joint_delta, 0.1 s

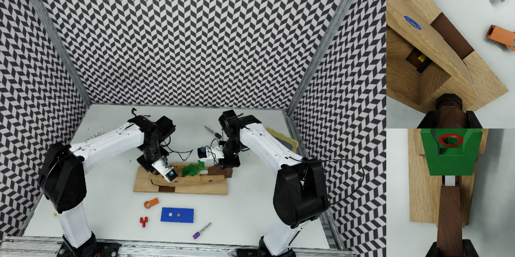R joints 21 99 81 -67 -11 -74, 300 -155 122, 0 19 -98, 100 8 2, 22. L joints -36 106 87 -71 0 96, 280 102 108, 0 0 -100, -75 67 0, 30. Camera -110 -51 817, 65 2 -76, 4 -100 1

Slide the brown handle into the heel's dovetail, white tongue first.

R521500516520468530478 L498504505495495494470
